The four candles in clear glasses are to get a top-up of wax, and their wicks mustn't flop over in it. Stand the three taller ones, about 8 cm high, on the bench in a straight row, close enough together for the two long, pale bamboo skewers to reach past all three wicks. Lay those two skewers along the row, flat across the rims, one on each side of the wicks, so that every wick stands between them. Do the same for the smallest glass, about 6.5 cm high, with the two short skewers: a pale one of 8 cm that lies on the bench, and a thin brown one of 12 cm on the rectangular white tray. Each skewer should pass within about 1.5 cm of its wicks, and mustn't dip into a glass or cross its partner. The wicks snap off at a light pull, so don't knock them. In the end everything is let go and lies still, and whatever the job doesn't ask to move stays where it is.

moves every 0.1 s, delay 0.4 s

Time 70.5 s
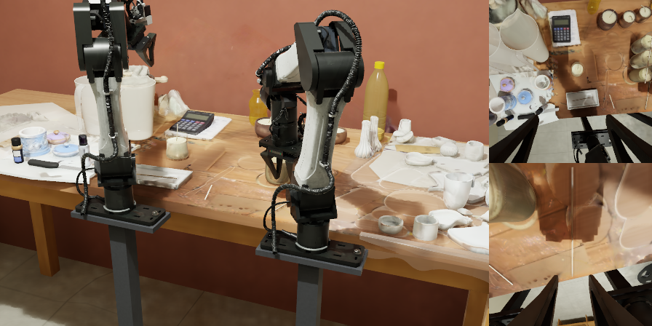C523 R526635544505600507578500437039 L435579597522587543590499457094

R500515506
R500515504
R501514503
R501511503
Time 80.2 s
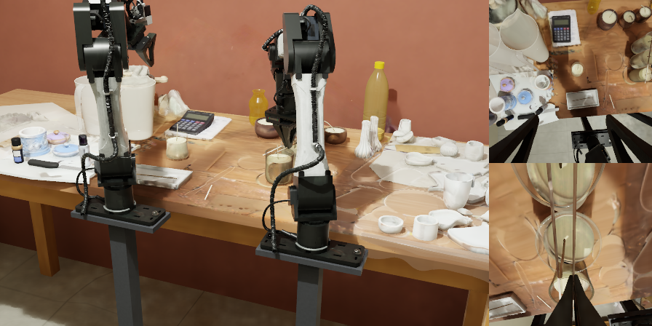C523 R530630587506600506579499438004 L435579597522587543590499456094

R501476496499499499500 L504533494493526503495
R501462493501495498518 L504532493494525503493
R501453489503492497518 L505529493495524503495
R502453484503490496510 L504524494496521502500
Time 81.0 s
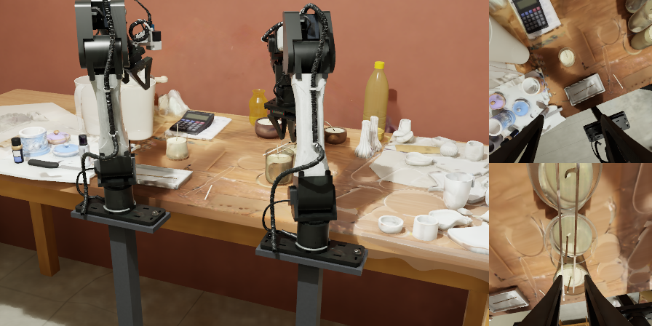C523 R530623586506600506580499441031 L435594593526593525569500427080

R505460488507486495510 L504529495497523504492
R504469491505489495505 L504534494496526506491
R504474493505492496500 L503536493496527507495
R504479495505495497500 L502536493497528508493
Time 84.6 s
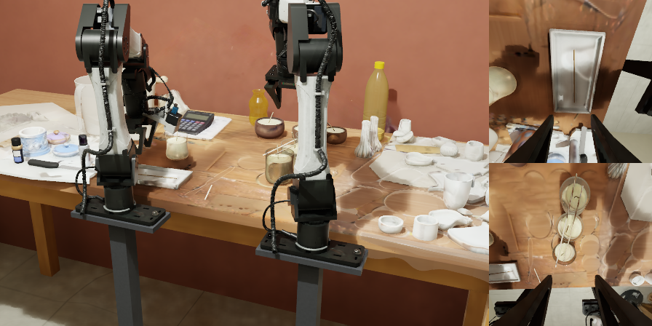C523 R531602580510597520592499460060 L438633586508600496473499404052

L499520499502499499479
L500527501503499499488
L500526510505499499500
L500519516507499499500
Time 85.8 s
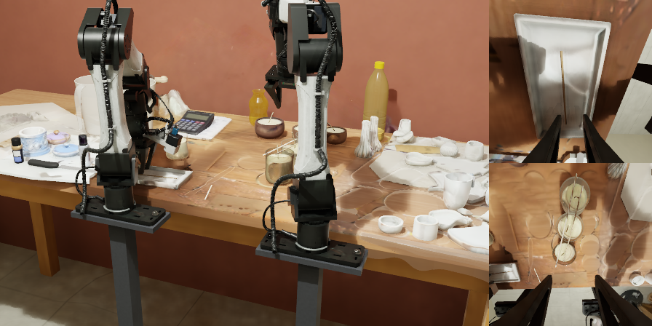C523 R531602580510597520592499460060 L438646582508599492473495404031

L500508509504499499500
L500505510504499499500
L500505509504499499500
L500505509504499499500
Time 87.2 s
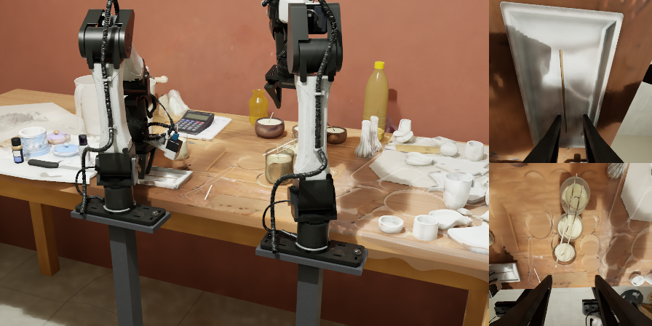C523 R531602580510597520592499460060 L438649583508599494473496404020

L499504503
L499493501500498500499
L499481500
L501467505500492500499
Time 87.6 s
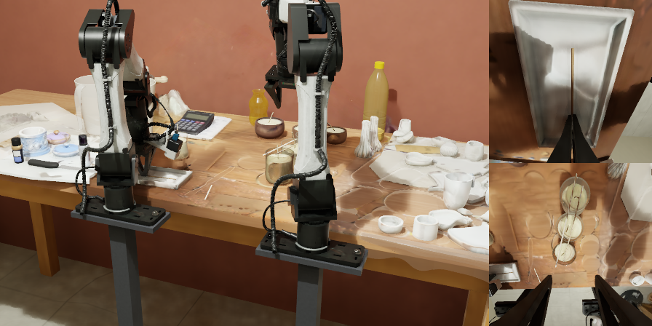C523 R531602580510597520592499460060 L438649584508600495473498404001

L502454512501486500499
L504454523504479500499
L506463523504475500499
L507473519502473500499
L507476519501471500499
L507477522501470500499
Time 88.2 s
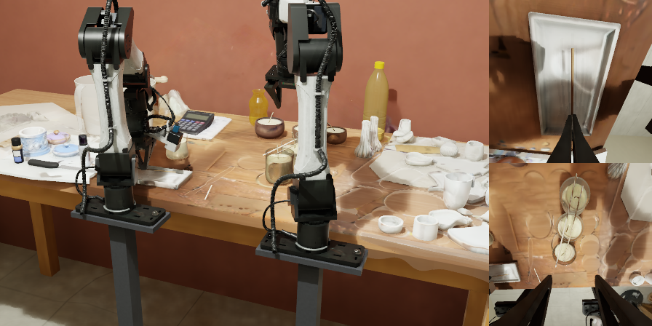C523 R531602580510597520592499460060 L438643585508599494478496402001

L507478524501469500499
L507479523501469500499
L506479523501469500499
L506479523502469500499
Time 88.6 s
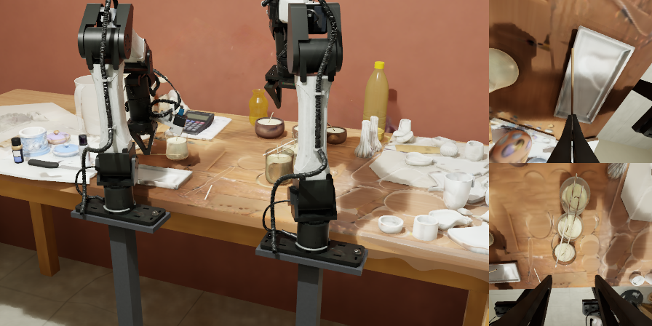C523 R531602580510597520592499460060 L440636591509600498504498400001

L506478524502469500499
L506478524502469500499
L506479525502469500499
L506481525502469500499
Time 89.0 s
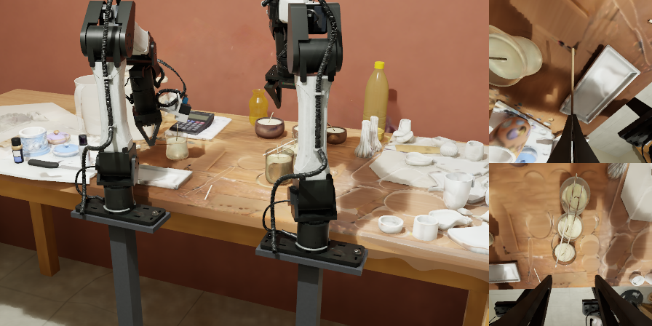C523 R531602580510597520592499460060 L442632597509600500531497405001

L506482525502469501499
L506483525503469501499
L506484526503469501499
L505486525503469500499
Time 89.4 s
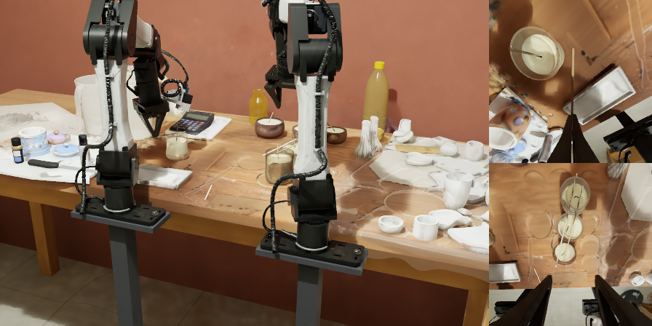C523 R531602580510597520592499460060 L444628602508600501552497415001

L504488525503471500499
L503489520504477500499
L503489519504480501499
L504489518504482501499
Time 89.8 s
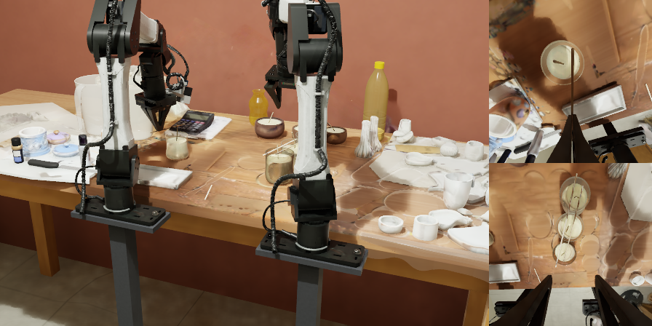C523 R531602580510597520592499460060 L446626608506600503575497434001

L504489521505482501499
L503490519505484500499
L502490518504485500499
L503489519505485500499
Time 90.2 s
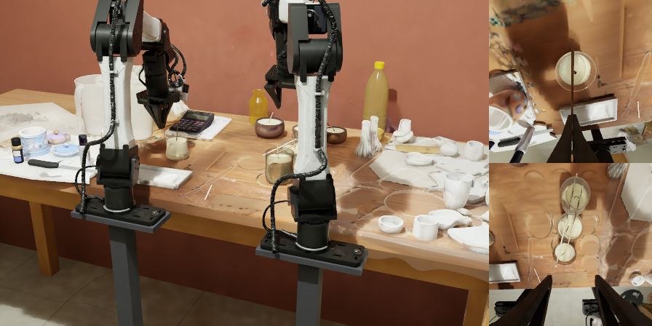C523 R531602580510597520592499460060 L447626612505600503586498449001

L502489517505488500499
L502489514505492500499
L501489512505495500499
L501489512505496500499
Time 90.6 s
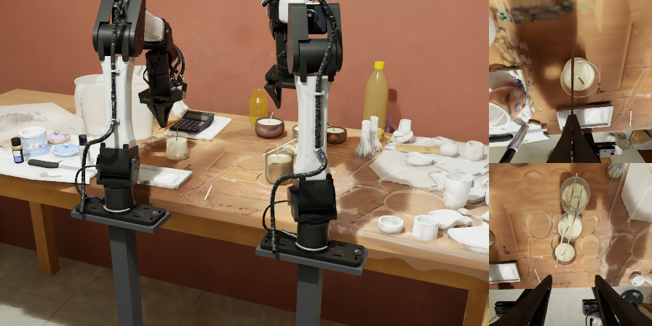C523 R531602580510597520592499460060 L448626614504600503591498459001

L501490512505497501499
L501490512505497501499
L501491510504498500499
L500495506
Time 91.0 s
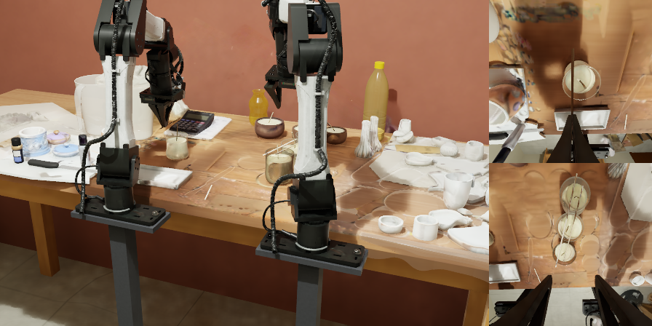C523 R531602580510597520592499460060 L448626614504600504593497464001

L500498503
hold
hold
L501507501
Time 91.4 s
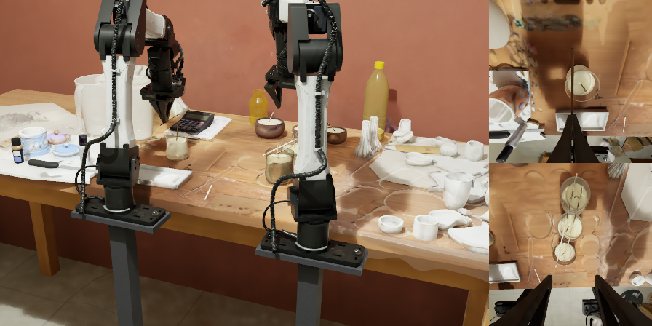C523 R531602580510597520592499460060 L448624617504600507594499466001

L503514500501500500499
L503514500
L503519497
L503519497
L503519496
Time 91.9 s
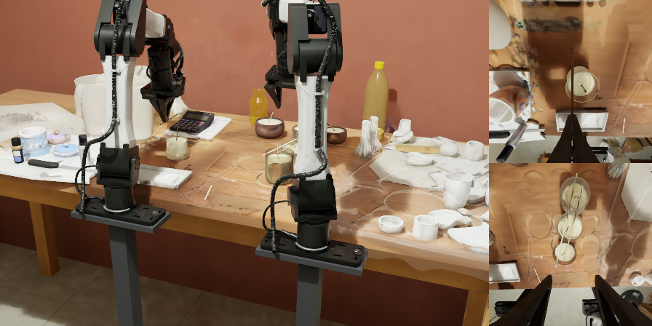C523 R531602580510597520592499460060 L449624617504600507594499467001

L503516498
L503512499
L502511499
L503512497
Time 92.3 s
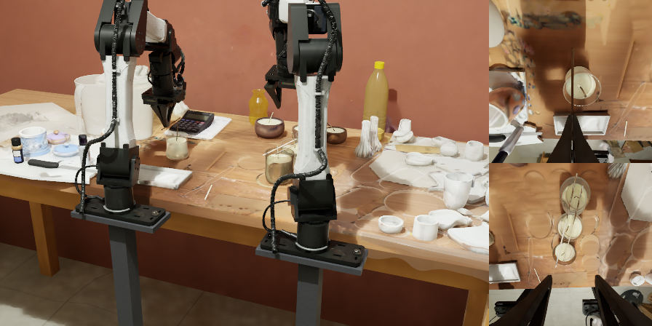C523 R531602580510597520592499460060 L449628616503600506594499467001

L503514496
L503513495
L502509497
L501507498
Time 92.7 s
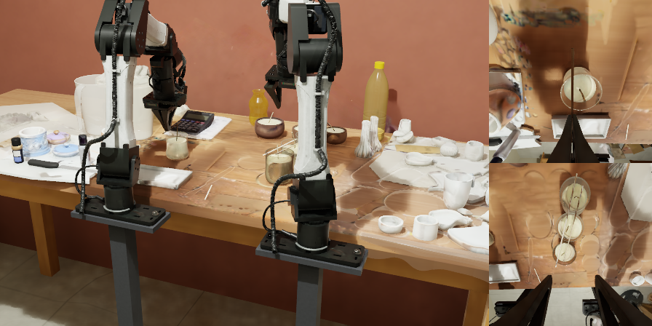C523 R531602580510597520592499460060 L450630616503600507594499467001

L500505499
L500505498
L500505497
L500505497
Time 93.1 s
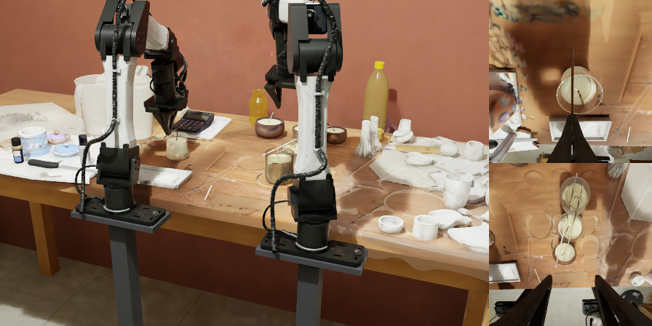C523 R531602580510597520592499460060 L450632615503600507594499467001

L500503498
hold
hold
L501498500
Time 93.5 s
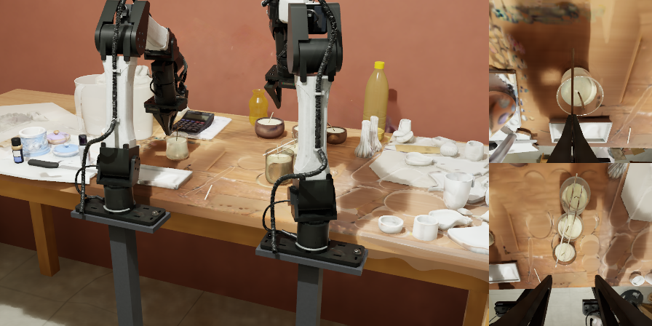C523 R531602580510597520592499460060 L450633615503600507594499467001

L501498500
L501498499
L500498499
L500498499
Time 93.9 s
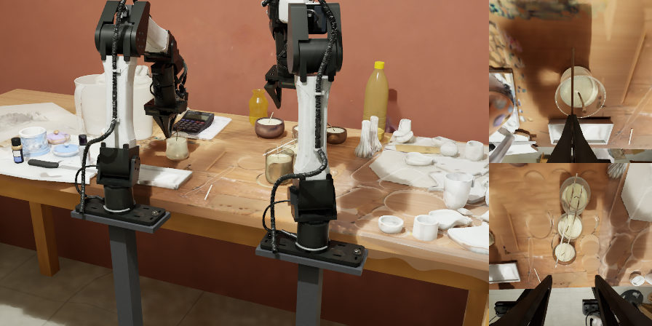C523 R531602580510597520592499460060 L450634615503600507594499467001

L501498500
L500498500
L500498500
L500498500
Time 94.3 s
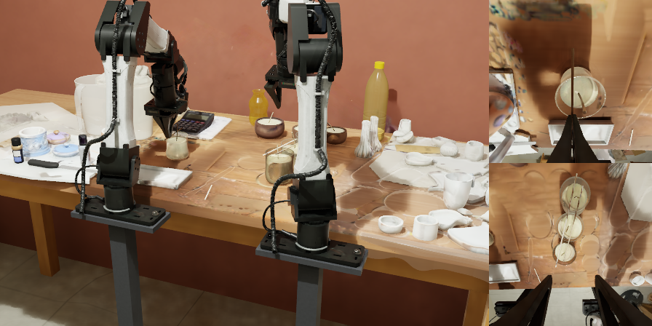C523 R531602580510597520592499460060 L450634615503600508594500467001

hold
hold
hold
hold
L500500500499500500514
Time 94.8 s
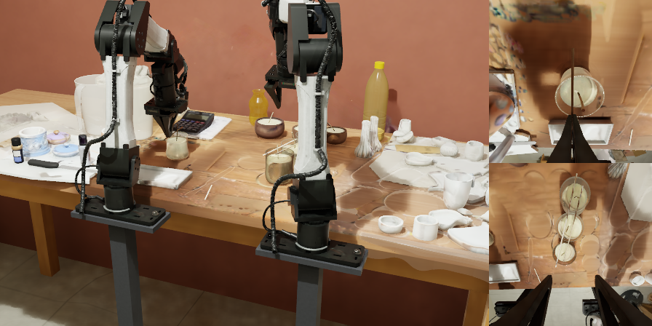C523 R531602580510597520592499460060 L450633615503600508594500467001

L500500500499500500513
L500500500499500500509
hold
hold
hold
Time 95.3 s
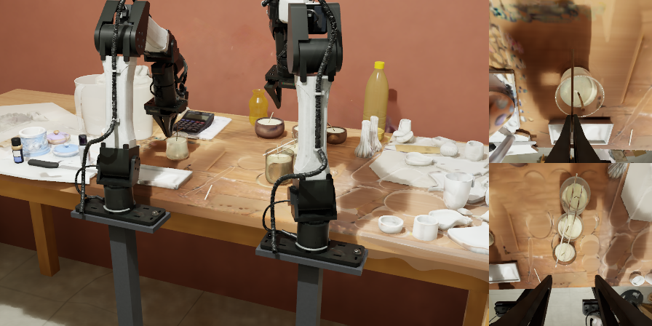C523 R531602580510597520592499460060 L450633615503600508594500467013

L500490498
L501479496
L508478484500498501506
L515481472501497500506
L516487468501496500500
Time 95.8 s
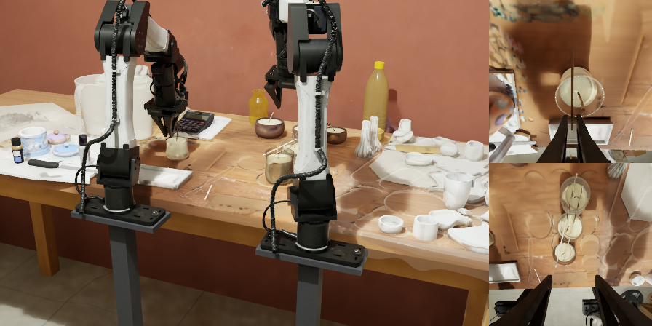C523 R531602580510597520592499460060 L450633615503600508594500467013

L514498461499495500506
L513507460497493501506
L514510459497493501500
L516508461499493501507
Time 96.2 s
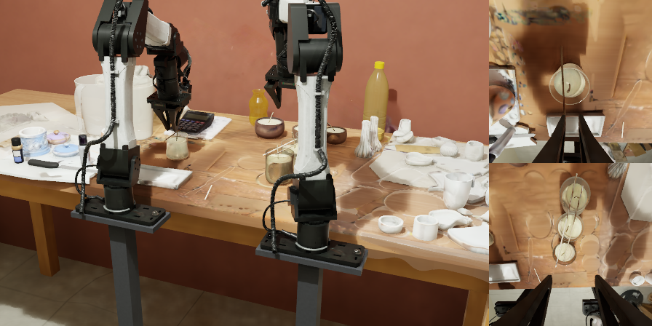C523 R531602580510597520592499460060 L455627610504599510594499466018

L515507461500492500507
L514507464501491500500
L515508465501491500506
L516508465501491500506
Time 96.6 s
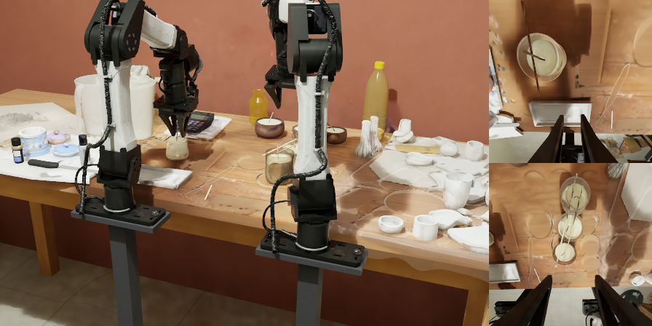C523 R531602580510597520592499460060 L461628597503600507595499468027

L516509466501491500500
L516509466502490500506
L517509466502490500506
L516508468502490500500
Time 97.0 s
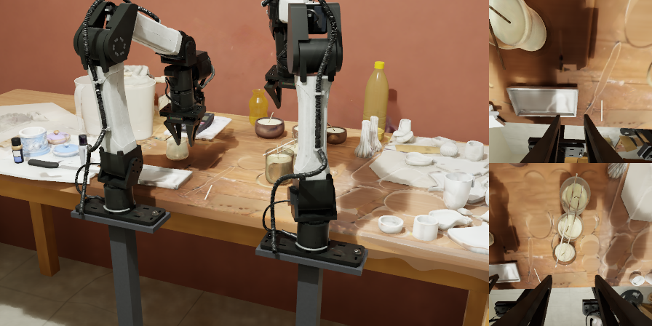C523 R531602580510597520592499460060 L467630583503600507596499471035

L514508471502489500506
L511507476502489500506
L509507480502490500500
L507506485502491500500
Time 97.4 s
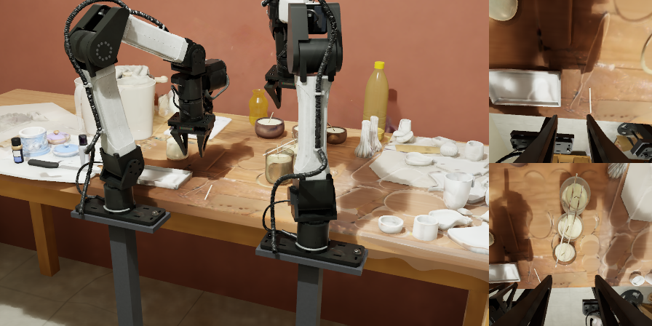C523 R531602580510597520592499460060 L473631570502600506596500473041

L505506488502492500500
L502505494502493500500
L501505495502494500500
L501505496502495500500
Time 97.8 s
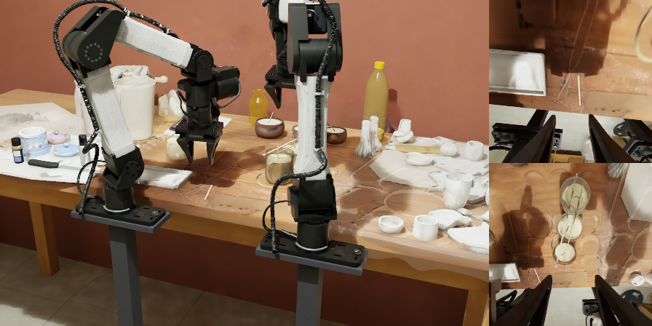C523 R531602580510597520592499460060 L477632562501600507597500478046

L502505494502496500500
L502506494502497500500
L502506494502497500500
L502505495502497500500
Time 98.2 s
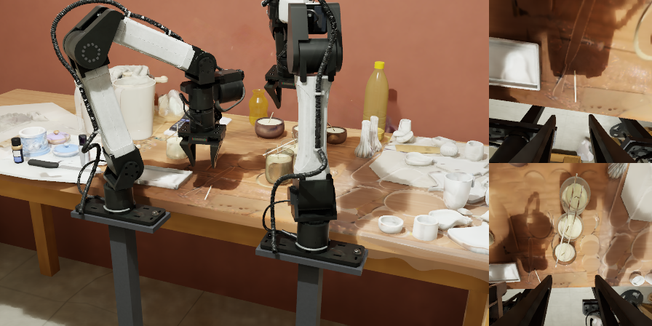C523 R531602580510597520592499460060 L479633559501600507598500481046

L501504497502497500500
L499504500502497500500
L498504502502497500500
L498504502
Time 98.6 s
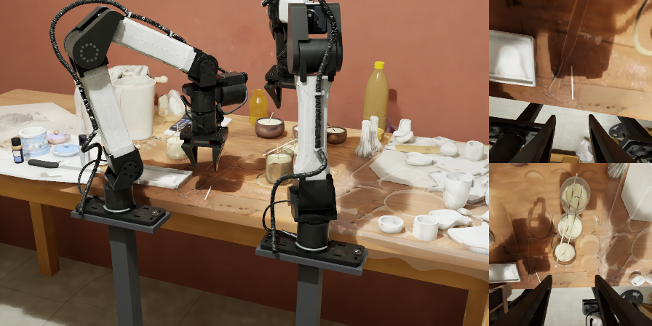C523 R531602580510597520592499460060 L480633557501600507598500482046

L498504502
L498504502
L499503502
L500502502
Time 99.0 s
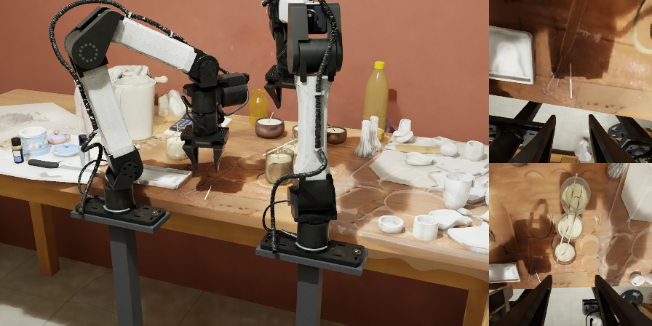C523 R531602580510597520592499460060 L480633556501600507599500483046

hold
hold
hold
hold
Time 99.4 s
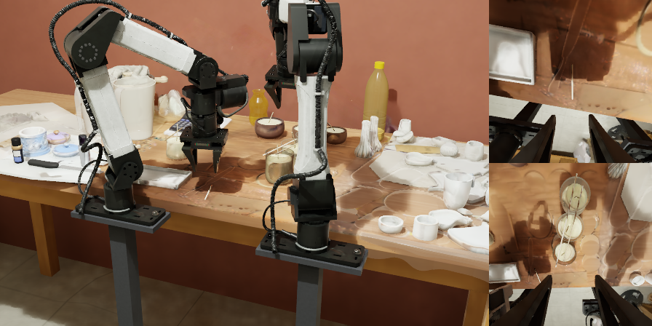C523 R531602580510597520592499460060 L480634557501600509599501485046

L501509497500500499488
L502518495500500499488
L502526495500500499493
L505526499
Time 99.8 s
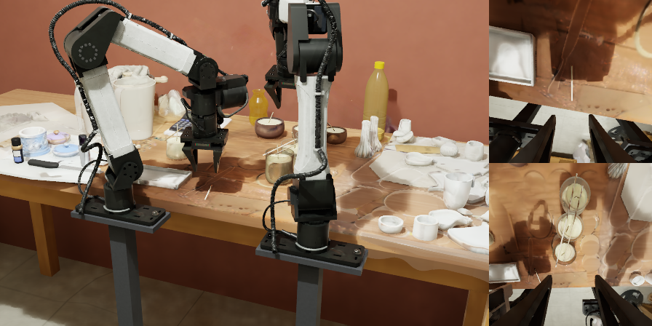C523 R531602580510597520592499460060 L480634557501600509599500485046

L506521501
L506519502
L505518501
L503517501
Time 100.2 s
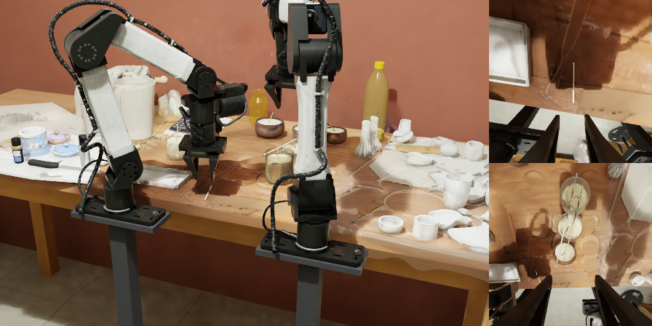C523 R531602580510597520592499460060 L479641555501600509599500484035

L502516500
L502512500
L501512500
L500512499
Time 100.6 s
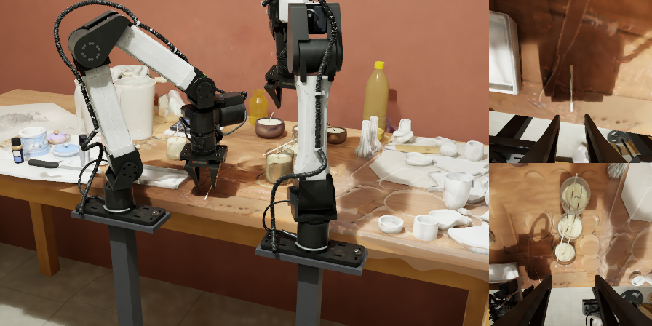C523 R531602580510597520592499460060 L480645555503599510599499485035

L498513499499500503500
L498512499499500503500
L499509499
L498507499
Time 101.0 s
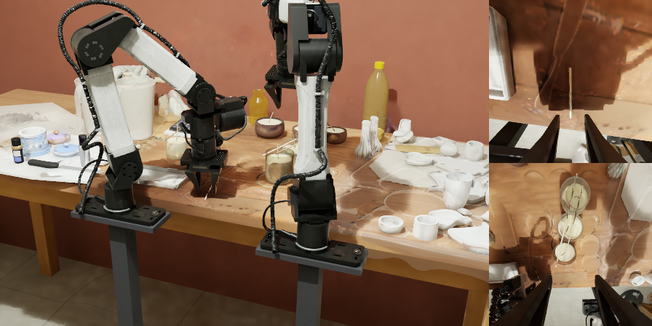C523 R531602580510597520592499460060 L480648555504599510599498485035

L498506499
L498505499
L498505499498500503500
L498505499498500503500
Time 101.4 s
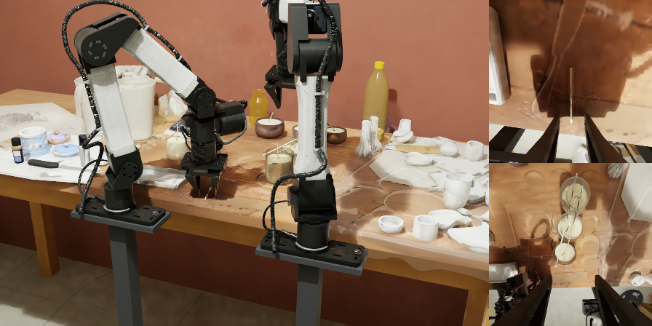C523 R531602580510597520592499460060 L480650555503599510599498485035

L499504499
hold
hold
L500502500499500501465
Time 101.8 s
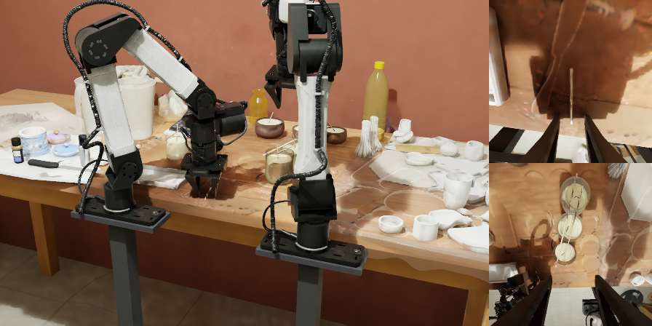C523 R531602580510597520592499460060 L480651555502600510599500485035

L500502500499500501465
L500502499499500501487
L498502498
L498502498
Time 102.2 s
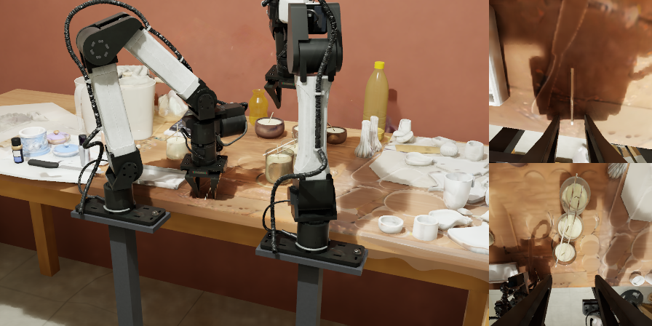C523 R531602580510597520592499460060 L479651555501600510599500485013

L498502498
L496491498
L494480498498500503499
L490465510498501503499
L489452523499503501499
L486456535499504500499
L481468536498507501499
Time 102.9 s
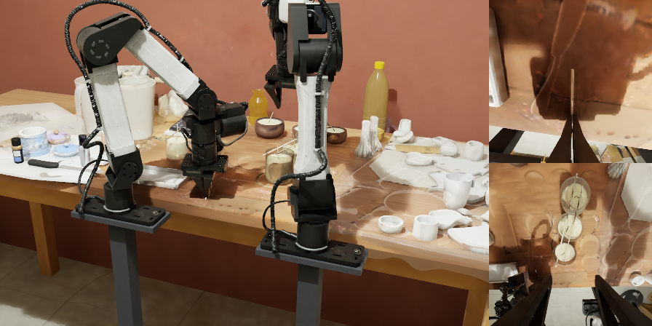C523 R531602580510597520592499460060 L480651555501600510599500485002

L479479533497510502499
L481482532497511502499
L485482535497512501499
L487483535496512500499
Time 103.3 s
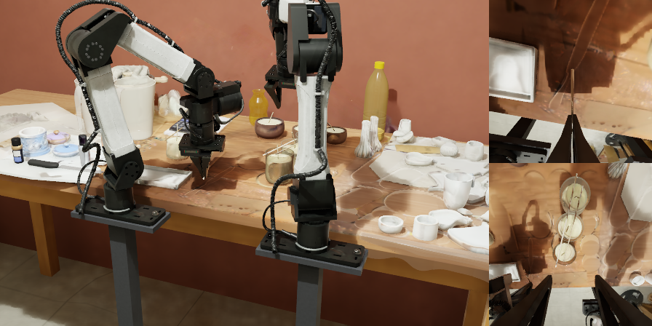C523 R531602580510597520592499460060 L477639566502599512599499488002

L486483535496512500499
L486483535496512499499
L487483534496511498499
L488484535496511498499
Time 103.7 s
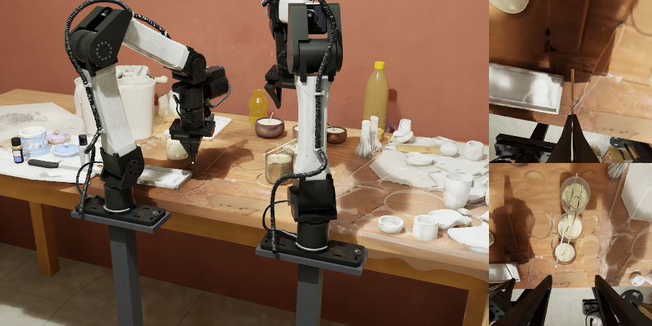C523 R531602580510597520592499460060 L470635578500599512599502484002

L488484534496511498499
L489484534496511498499
L489485532497510498499
L490486527497509497499
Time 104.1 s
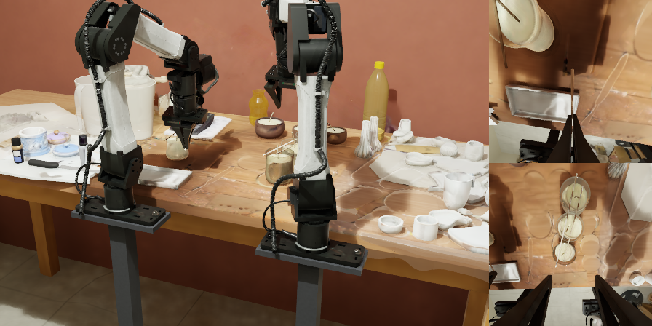C523 R531602580510597520592499460060 L465631590499599511598503480002

L492488522496508497499
L494489518496507497499
L497491514496506497499
L498492510497506497499
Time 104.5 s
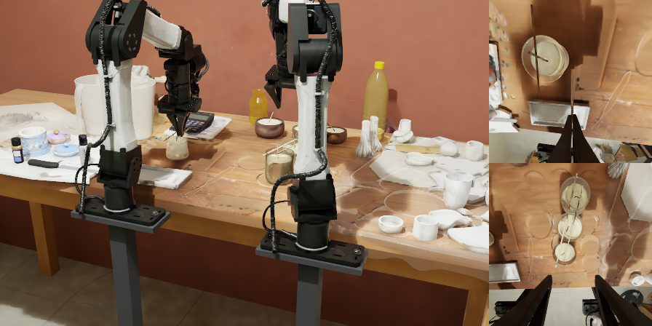C523 R531602580510597520592499460060 L460627603499599511596504474002

L498493508497505497499
L498493508497504496499
L499494509498503496499
L499494509498503496499
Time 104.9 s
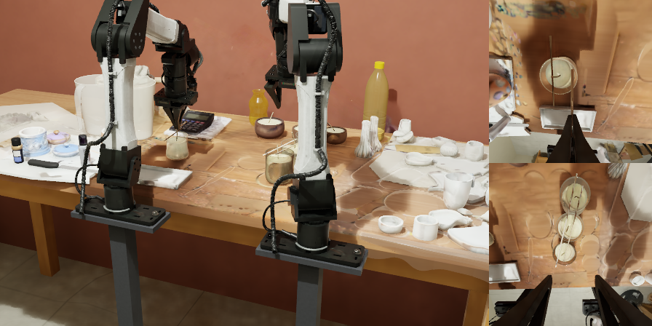C523 R531602580510597520592499460060 L457625609499599510595504470002

L500494508498503496499
L500494507498503496499
L501495504498503496499
L501496502497502496499
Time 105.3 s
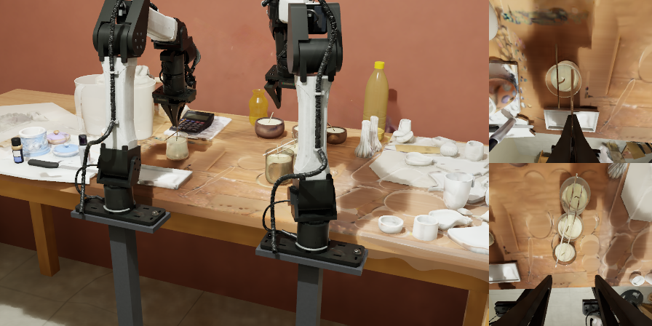C523 R531602580510597520592499460060 L456624611499599510595504469002

L502496501497502496499
L502496502498502496499
L502496501498502497499
L502496501498501497499
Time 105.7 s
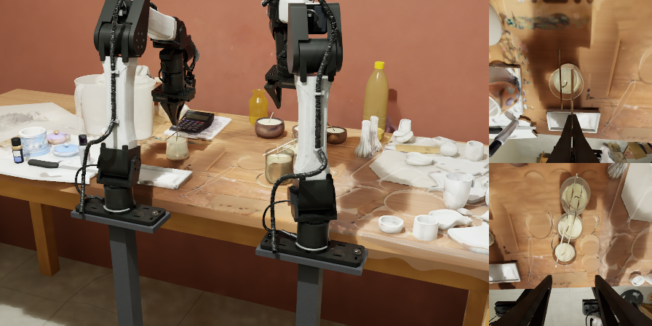C523 R531602580510597520592499460060 L456624613500599510595504468002

L502498500
hold
hold
hold
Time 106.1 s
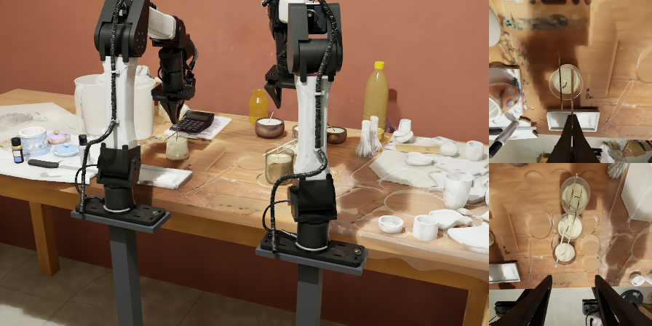C523 R531602580510597520592499460060 L456623613501600509594502467002

hold
hold
hold
L500508502
